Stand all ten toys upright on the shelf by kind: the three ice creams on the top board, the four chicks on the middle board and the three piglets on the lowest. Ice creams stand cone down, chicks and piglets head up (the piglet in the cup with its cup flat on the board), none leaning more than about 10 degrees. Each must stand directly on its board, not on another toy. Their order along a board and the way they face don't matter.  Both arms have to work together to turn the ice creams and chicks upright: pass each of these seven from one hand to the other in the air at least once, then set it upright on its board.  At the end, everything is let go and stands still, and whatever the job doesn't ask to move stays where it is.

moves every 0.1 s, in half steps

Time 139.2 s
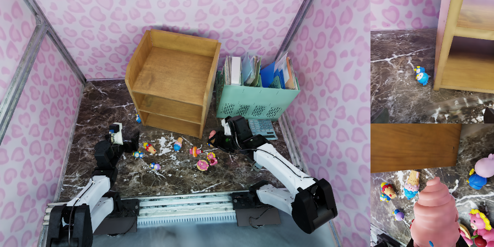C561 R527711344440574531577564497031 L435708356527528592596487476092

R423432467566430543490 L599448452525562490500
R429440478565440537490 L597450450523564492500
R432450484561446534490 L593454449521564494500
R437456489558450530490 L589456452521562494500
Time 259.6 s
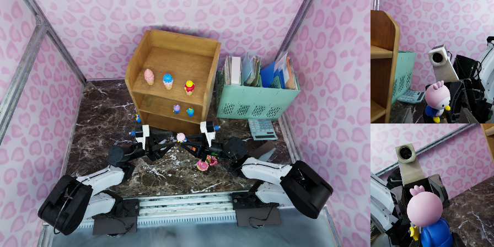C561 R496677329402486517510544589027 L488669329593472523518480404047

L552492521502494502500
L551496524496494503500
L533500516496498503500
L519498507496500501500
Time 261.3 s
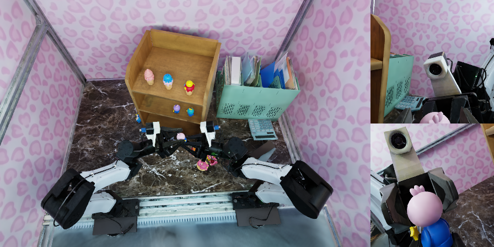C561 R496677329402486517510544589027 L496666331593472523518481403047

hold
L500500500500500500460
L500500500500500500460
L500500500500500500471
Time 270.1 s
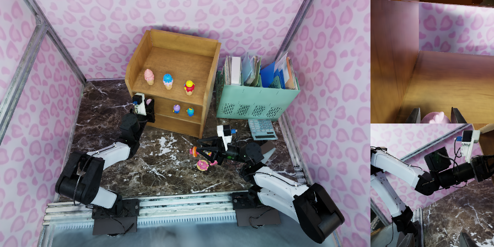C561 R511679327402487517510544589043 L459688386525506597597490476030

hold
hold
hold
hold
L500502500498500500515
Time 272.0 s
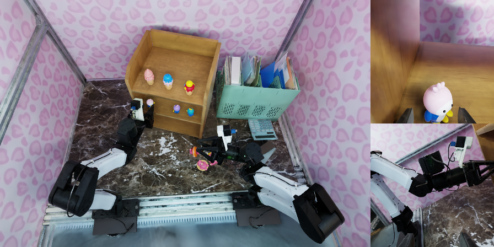C561 R511679327402487517510544589043 L457690379525511596597491476043

L481486428494496503500
L477482429492500503500
L476480431489504506500
L468520447466504514500
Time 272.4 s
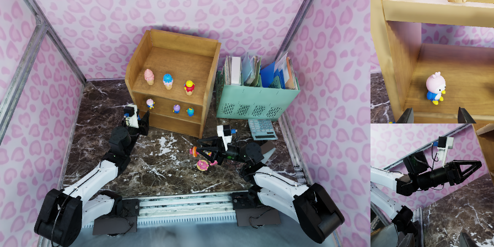C561 R511679327402487517510544589043 L453684367526511596596491475043

L462564460443504522500
L451590484423502522500
L444588496414502519500
L445570501419500510500
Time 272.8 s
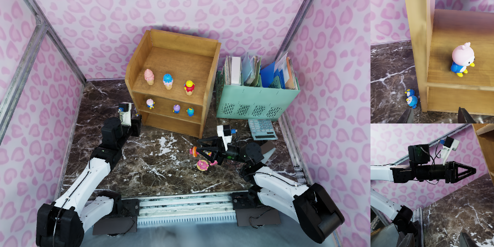C561 R511679327402487517510544589043 L443692368520543588598492481043

L452560502423500503500
L463556496433500498500
L468548493440500494500
L472546489439502490500
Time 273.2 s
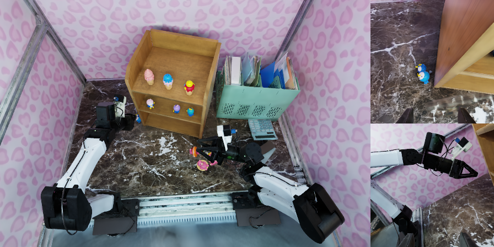C561 R511679327402487517510544589043 L435699371518570570598486488043

L470544489437500487500
L464544492431498480505
L461548489426496474505
L471558499423500477500
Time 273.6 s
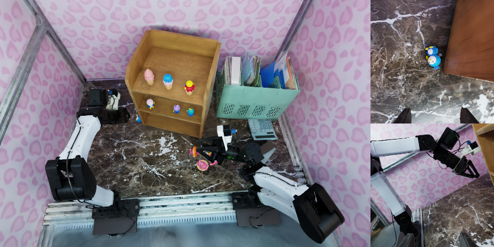C561 R511679327402487517510544589043 L426706375522586545597475499048

L485566509419504480500
L509578529426516497500
L524586543433524510500
L537576538446528514500
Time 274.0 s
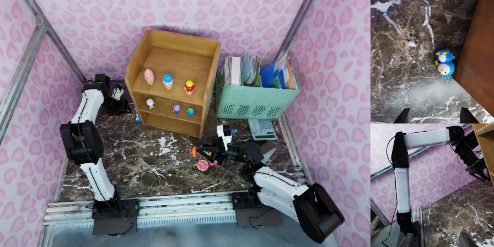C561 R511679327402487517510544589043 L425719388526595515596473502048

L540562532456528516500
L531544515464522514500
L520532509472518513500
L509522505479508508500
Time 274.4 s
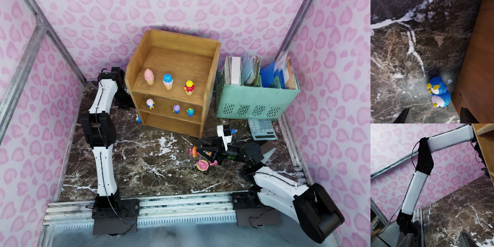C561 R511679327402487517510544589043 L431726398522598503597478494048

L505516503486502502500
L501510492488500502500
L502508486488500502500
L501508482488500502500
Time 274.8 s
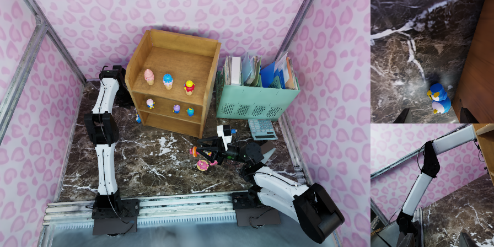C561 R511679327402487517510544589043 L431727400522598502597479494048

L501510482488500502500
L501514482488500502500
L501512482488500502500
L502512486490500502500
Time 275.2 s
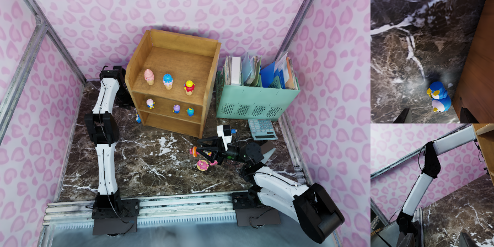C561 R511679327402487517510544589043 L431728399522598499597478495048

L500506490494500501500
L501502494
hold
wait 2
L501496506507502495500
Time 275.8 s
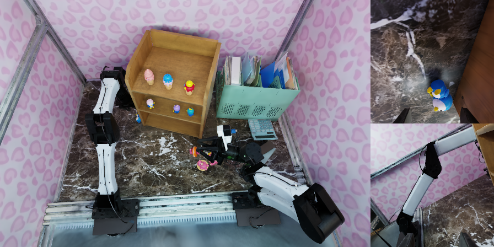C561 R511679327402487517510544589043 L431729398521598497598479495048

L500492514516504489500
L505492515520506484500
L512476520529508481500
L523480524529504483500
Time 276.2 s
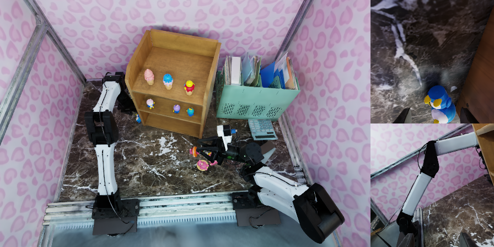C561 R511679327402487517510544589043 L433735395525597495596474493048

L530498523524500486500
L526522522517498491500
L519540517510496496500
L511520514508498499500
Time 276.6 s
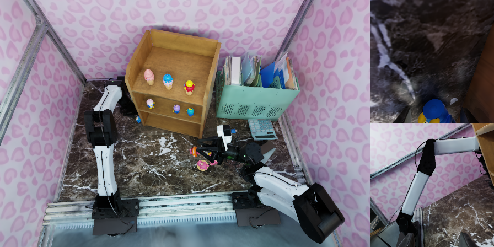C561 R511679327402487517510544589043 L435740394528596497596472492048

L502500514508498497500
L498492513508498497500
L495492509506498497500
L497492509506498497500
L497492509506498497500
L497492509506498497500
L497492509506498497500
L501492508506500497500
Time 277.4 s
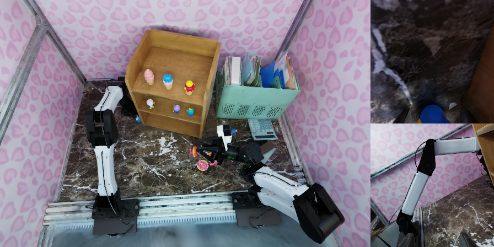C561 R511679327402487517510544589043 L435741394528596498596472492048

L501492508506500497500
L501494508
L501494508
L499494506
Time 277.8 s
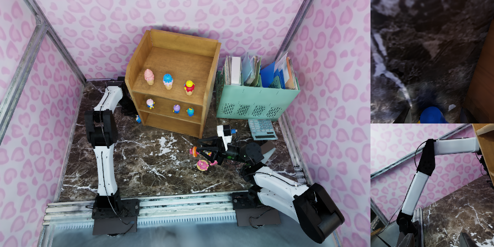C561 R511679327402487517510544589043 L436741395529596500595471492048

L500494502
L500494498
L500494498
L500494498
L500494498
L500496498
L500494498
L500494498
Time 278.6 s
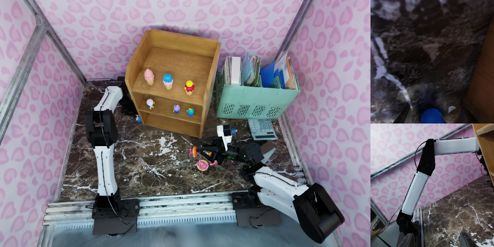C561 R511679327402487517510544589043 L436741396529596500595471492048

L500496498
L498496500
L498496502
L500496502
L500496502
L500496502
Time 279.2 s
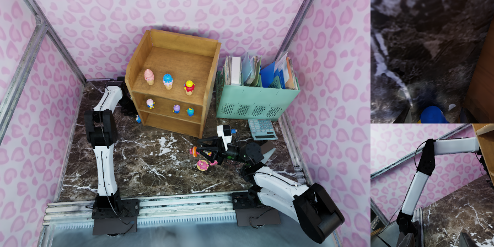C561 R511679327402487517510544589043 L436740395529596500595471492048

L500496502
hold
hold
hold
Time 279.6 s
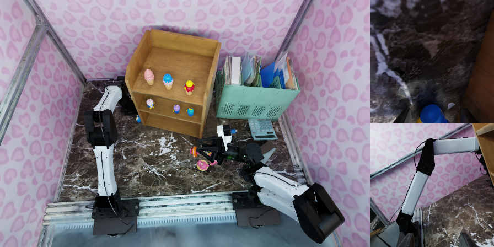C561 R511679327402487517510544589043 L436740395529596500595471492048

L500502502500500500460
L500502502500500500460
L500502502500500500471
L500502500500500500471
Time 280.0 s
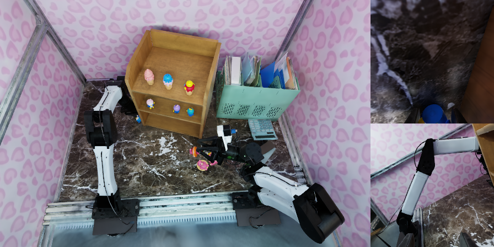C561 R511679327402487517510544589043 L436740396529596500595471492031

L500502500500500500471
R500496500514500500500 L497480492498500498490
R502492500530500499500 L492458487495498497490
R502490500544500496500 L491436481495494493490
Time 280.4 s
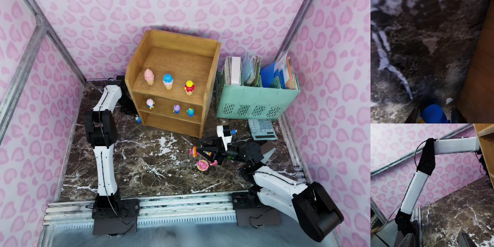C561 R511679327402486516510539592043 L435737395529596500595471493031

R502488500554502495500 L492424479492488491490
R502488498558502494500 L493424493505484485490
R502492498558502494500 L495432509517480479490
R502496500558502494500 L494454501518476473490
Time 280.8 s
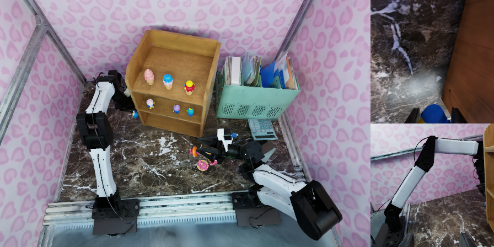C561 R511678326402485513510514598043 L433725395536593506593464497031

R502496502558502494500 L495472495517474469490
R502496500558502494500 L494484487516472465490
R502494500558502494500 L496486487517470460490
R502498500556502494505 L493478483521466456490
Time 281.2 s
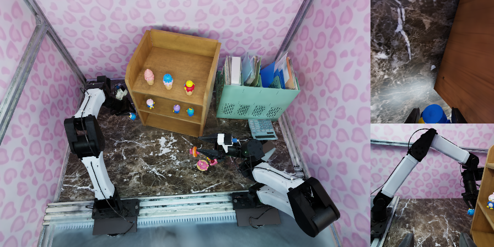C561 R511677326402485509511488599044 L430722389548586517586450508031

R502500502556502494505 L489470484524464453490
R502502500554502495500 L512462474523464455490
R502500500554502495500 L535456467521466460490
R502500500554502495500 L559446457520466466490
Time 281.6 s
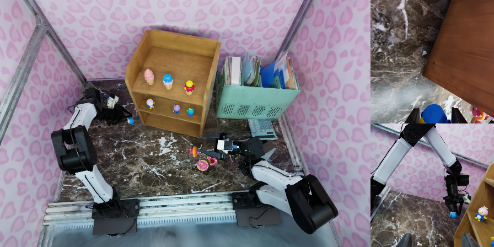C561 R511676326401485506511462592048 L430717379559574533572434520031

R502502502554502495500 L573438453519466468490
R502504502554502495500 L585428440518464464490
R502504502554502495500 L589422431517464458490
R502504502554500497500 L597416416513468449490
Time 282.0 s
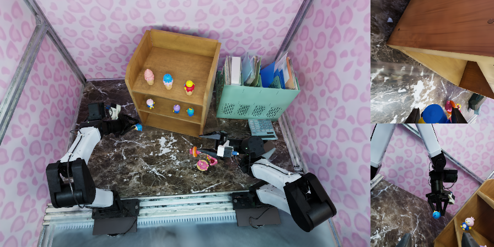C561 R511676326401485502511439579048 L443707364562562548558422525031

R502504502552500497500 L602412409512474441490
R502506502552500497500 L603408407509484434490
R502502500552500497500 L605408402506494430490
R502502500552500497500 L603402403504508428490
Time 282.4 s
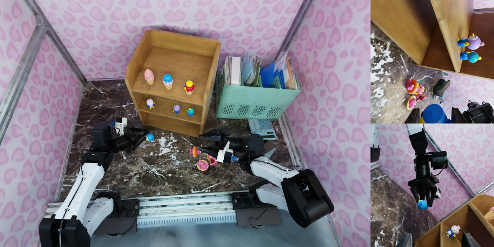C561 R512676326401486498510421560048 L460693345575538554532408522031

R502504502552500497500 L602396401505520426490
R503508504550500497505 L600404421511536435490
R501508504550500497505 L597418440518546442490
R500508502549500500500 L593422475535550455490
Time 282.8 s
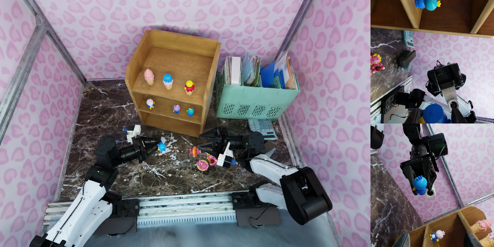C561 R512676326401487494509408538052 L476681331592511539506401513031

R500506502549500500500 L590422494550552461490
R500510502540500499500 L589432507555550466490
R500508502534500498500 L587440507557550468490
R500510502516502497500 L570450514548536475490
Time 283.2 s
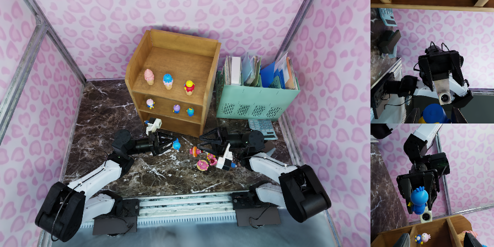C561 R512676326401488490510402517052 L492680334599498514497400504031

R499512506500504498500 L551462522539522481490
R499514506493504497500 L524470512528510487490
R501512506491504497500 L511478504521504490490
R501512506491504497500 L506484497515502491490
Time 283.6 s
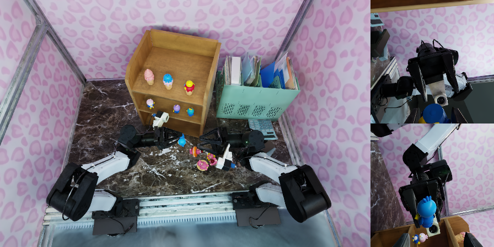C561 R512676326401488490510402515052 L496677336599492507493400494031

R501512506491504497500 L504486499511500494490
R501512506491504497500 L506490499509500494490
R501512506491504497500 L504494501507500495490
R501510504494504499500 L504494501505500495490
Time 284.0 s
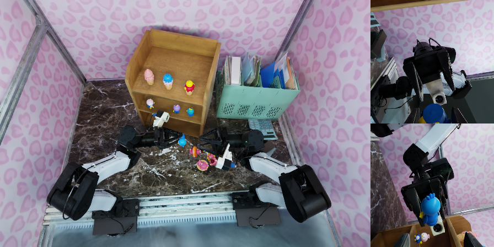C561 R512677326401489491509402517052 L496676336599490506491401491031

R501508504 L503496504
R500506502 L500496500
hold
hold
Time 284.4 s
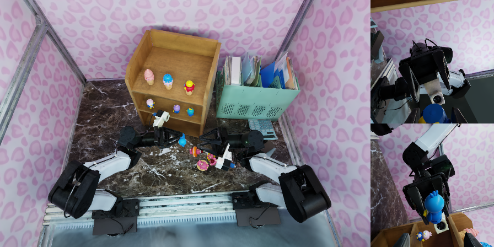C561 R512678326401489492510402518052 L496675336599489506489401489031

hold
L500504502
L500504502
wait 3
R486500502
R475500506504500501500
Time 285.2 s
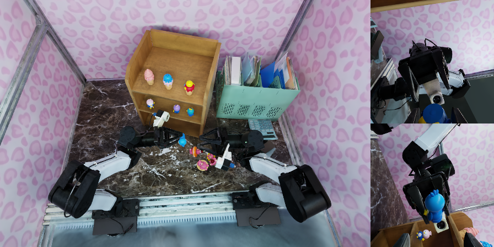C561 R511678327401489493510402518052 L496675336599489506489401489031

R458500505506500501500
R445496501508498501500
R439488501508500501500
R440488503506502501500
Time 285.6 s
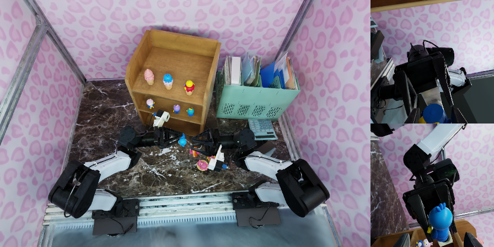C561 R503679325401489490509402516052 L496676336599489506489401489031

R443490502
R448490503502502500500
R463484498502500502500
R479480494503496504500
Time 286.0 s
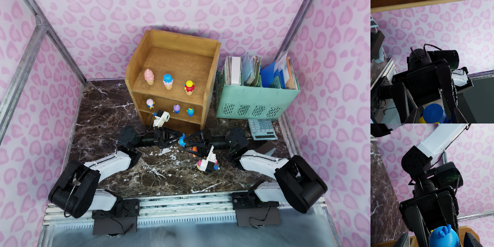C561 R497678324401489490509402516052 L496676336599489506490401490031

R489482496
R491484497
R491484497
R491484497
R493484497
R493484497
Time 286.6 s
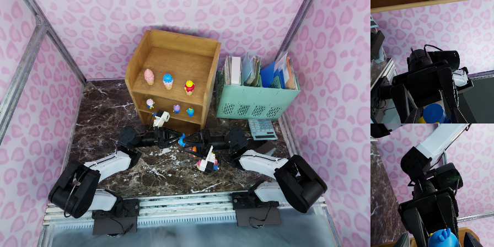C561 R496678324401489489509402515052 L496676336599489506490401490031

R495486497
R498490498
R498496498
hold
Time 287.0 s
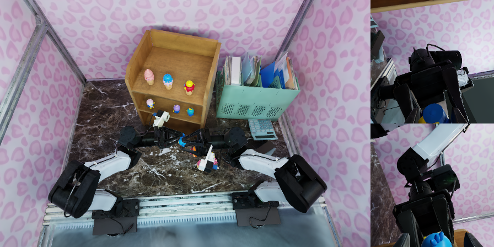C561 R496676324401488489510402515052 L496676336599489506490401490031

hold
hold
hold
R502500500500500500460
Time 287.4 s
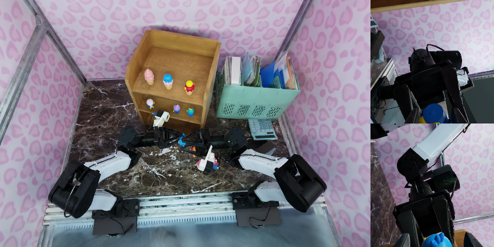C561 R496676324401488488510402515043 L496676336599489506490401490031

R502500500500500500460
R500500500500500500467
R500500500500500500472
R500500500500500500472
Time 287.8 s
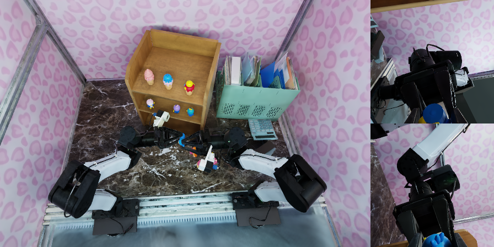C561 R496676324401488488510402515029 L496676336599489506490401490031

R502500500500500500472
L500500500502500502518
L500500500502500502518
L500500500500500500516
hold
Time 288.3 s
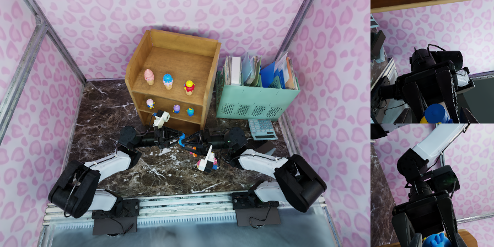C561 R496676324401488488510402515029 L496676336599489506490401490047

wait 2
L497496496
L495496497502502500500
L490494492
L483492485502506498500
L470492479504508497500
L457494475504510497500
L438502472502510500500
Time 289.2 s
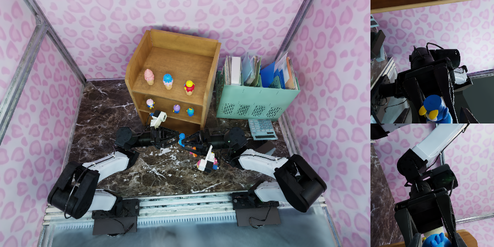C561 R496676324401488488510402515029 L492676336599489506489401490047

L426506472502510502500
L434508483500504502500
L450506493500500502500
L474502490
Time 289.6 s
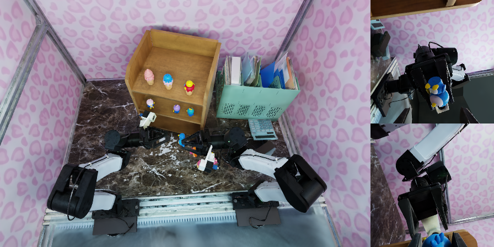C561 R496676324401488488510402515029 L482677337599489508490401490047

L487502486
L495502485
L496504487
L496502489
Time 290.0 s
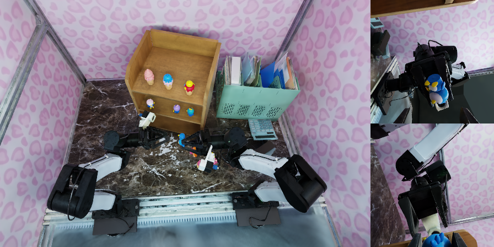C561 R496676324401488488510402515029 L482677336599489506490401489047

L496502490
L497502492
L497500494
hold
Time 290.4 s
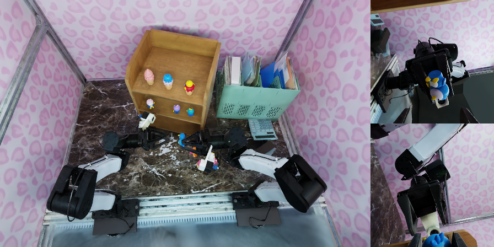C561 R496676324401488488510402515029 L481678335599490505490401490047

hold
hold
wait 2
R509526515494514487490 L487518506487490504500
R518552531485526474490 L476534512471482509500
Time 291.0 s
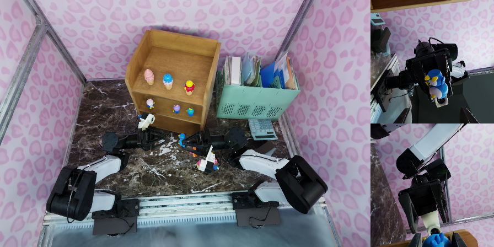C561 R496677323401490489509402515029 L480678334599491507491401492047

R531564537481538461490 L459538509458474514500
R539572546477546451490 L451538509450470517500
R543572537470548446490 L444532504448466517500
R544574531464548443490 L441532498446466516500
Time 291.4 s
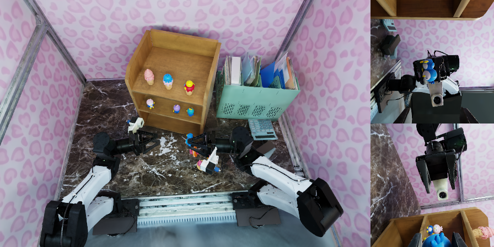C561 R502681326401506509496403522029 L471678333597498523497400506047

R534550545454560457490 L442540494440466515500
R527528560450572472490 L441540490437466513500
R508518568439582501490 L438536484437464511500
R496510572433592526490 L435532477435464509500
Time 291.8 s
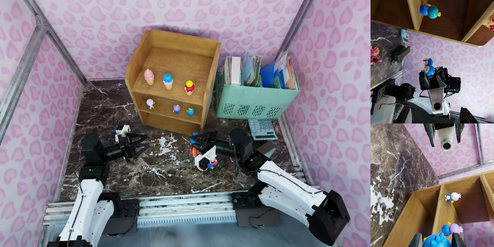C561 R504684332409522535496411545029 L460680332590511542498404528047

R491496566431592549490 L432534471430462506500
R493486564434594564490 L431532465425460501500
R497466563441592581490 L427532466422454493500
R496448560447588593490 L424524463423452489500
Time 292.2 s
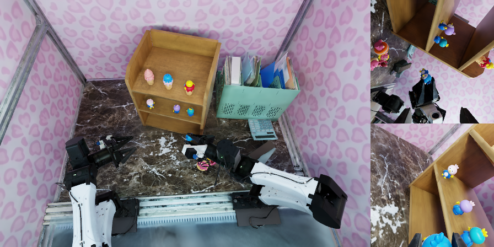C561 R498686337423519561536433565029 L446682331576526560487417553047

R501448555453586600490 L438512470439460486500
R504452548456584605490 L451504478454470484500
R504456544462582606490 L484504480473488486500
R505456540466580609490 L503498485488498492500
